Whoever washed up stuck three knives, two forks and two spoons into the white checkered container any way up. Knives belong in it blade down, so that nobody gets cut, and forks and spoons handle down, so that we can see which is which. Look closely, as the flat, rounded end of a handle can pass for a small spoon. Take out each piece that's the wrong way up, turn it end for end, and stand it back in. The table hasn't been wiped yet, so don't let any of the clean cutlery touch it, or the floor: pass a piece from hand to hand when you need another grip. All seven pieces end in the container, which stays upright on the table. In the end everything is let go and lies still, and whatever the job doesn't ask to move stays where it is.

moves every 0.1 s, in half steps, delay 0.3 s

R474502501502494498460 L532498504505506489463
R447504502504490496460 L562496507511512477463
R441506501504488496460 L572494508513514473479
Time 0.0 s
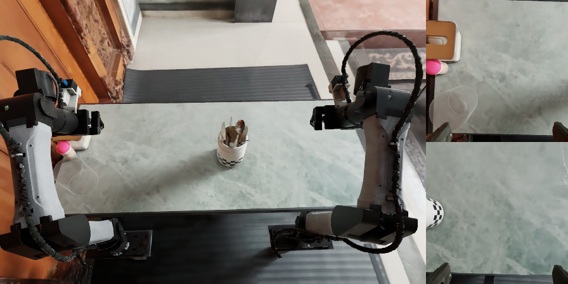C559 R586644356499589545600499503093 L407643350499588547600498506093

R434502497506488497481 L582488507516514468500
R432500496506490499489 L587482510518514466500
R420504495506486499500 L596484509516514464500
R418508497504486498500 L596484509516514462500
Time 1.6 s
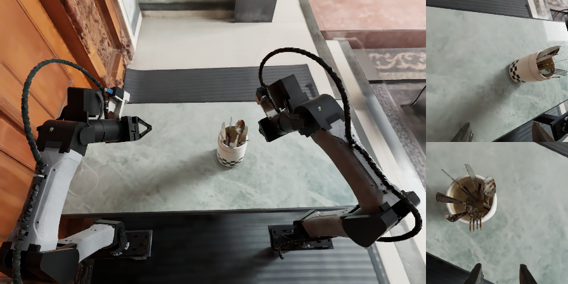C559 R539651353482588543589495546035 L451646350552568551585451479056

R426518496502464502500 L591460510521514458500
R438516495504464500500 L587460510521514460500
R448518496502464500500 L579462509520514462500
R460518495500472500500 L559458511518510470500
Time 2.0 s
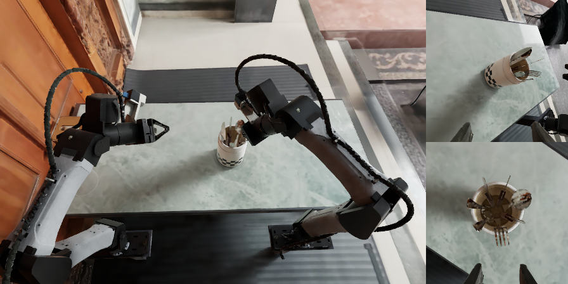C559 R527654353477588541580494559035 L464646350566557549574439471056

R466516496500472500500 L549460512517508474500
R472516495502474498500 L543466511515506478500
R475516493502474498500 L541480509512506479500
R477516493500476498500 L535486510510506483500
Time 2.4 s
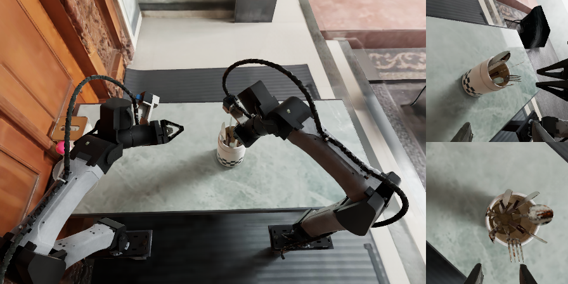C559 R521656353471588538571493570035 L475646350575545548563431465056

R478512496500478500500 L531484512510504485500
R480510496500482500500 L525480511510504487500
R486512498500480500500 L511480509509502493500
R490514499502476500500 L499482510508498499500
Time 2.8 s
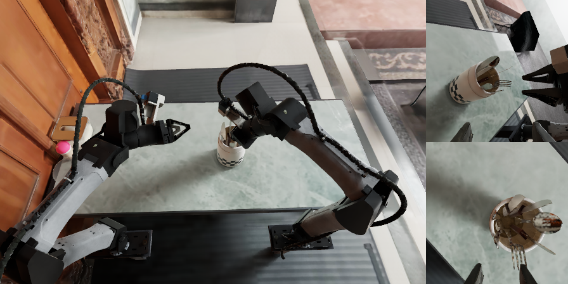C559 R518657353468588536564492576035 L480645351579538547558428462056

R496512500500482498500 L497484508508498499500
R500506498500492498500 L499484506508498499500
L500484504508500499500
L500484504508500499500
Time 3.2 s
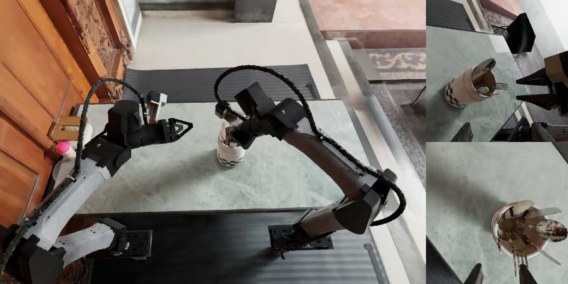C559 R517659352466588534557491581035 L482645352580536547556427461056

L500484504508500499500
L502484502508500499500
L502484502508500499500
L502484502508500499500
L500484504506500499500
L500484504506500499500
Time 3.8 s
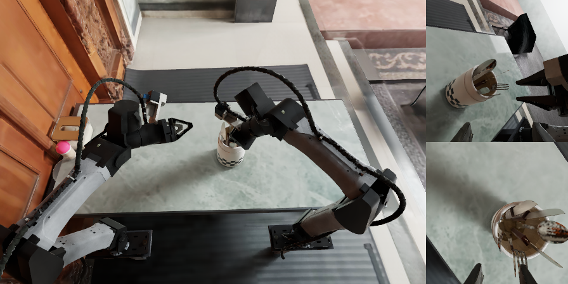C559 R517659352466588534556490582035 L481645352580536548557427461056

L500484504506500499500
L502484502506502499500
L502482502508502499500
L502482502508502499500
L502482502508502499500
R498500500503488506500 L502482502508502499500
R496502500508476515500 L502482502508502499500
R494518501512470519500 L504482500506502499500
R489526505518466522500 L504484500506502497500
R481536510516474518500 L502484500
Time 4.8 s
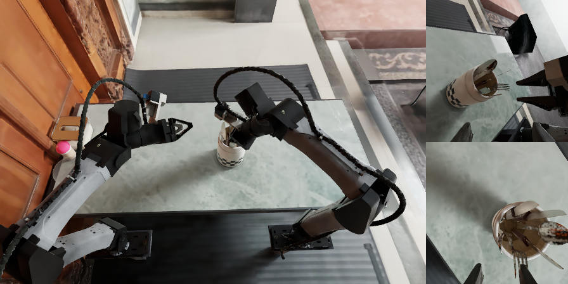C559 R517660352464588533554491584035 L481645352580537548557427461056

R476540515513482512500 L502488502
R476534519509490509500 L502488500
R480526520509496507500 L502488500
R484526518506498505500 L502488500
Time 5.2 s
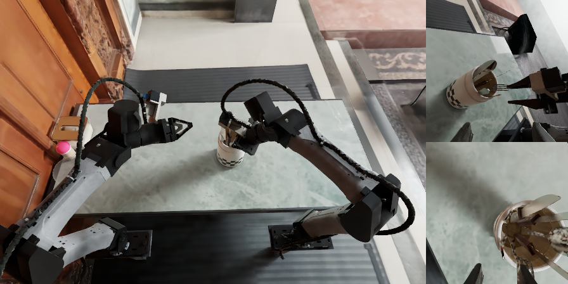C559 R519668352456585529544492589035 L481644352580536548557428461056

R488528515 L502488500
R490524513 L502488500
R493522511 L502488500
R493520511504502502500 L502488500
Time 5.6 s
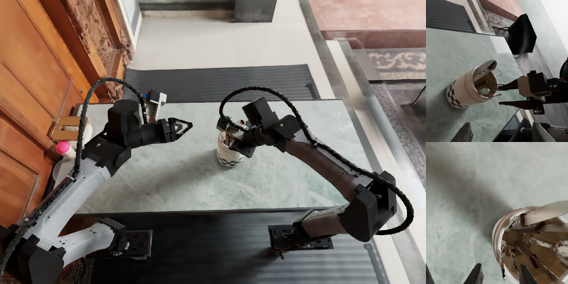C559 R517673353453583530542491590035 L481644352580536548557428460056

R493520511 L502490498
R495510507 L502492498
R498500504 L502494498
R498496504 L500496498
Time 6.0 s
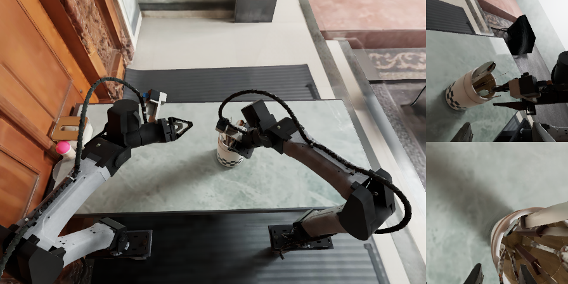C559 R516677354453583531542490590035 L482644352580535549556428460056

R498498504 L500496498
R498498504 L500496498
R498498504 L500496498
R498496504 L500496498
R498498504 L500496498
R498498504
R498498504
R498498504
R498498504
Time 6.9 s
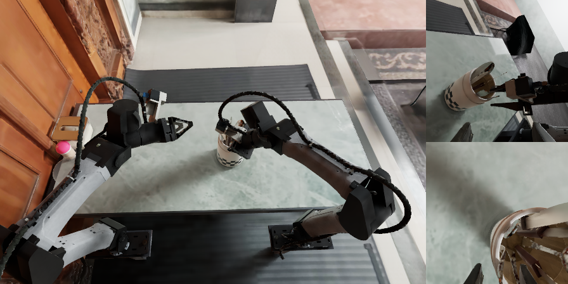C559 R516677354453583531542490590035 L482643352580535548556428459056

hold
hold
hold
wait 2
R500500500500500498473
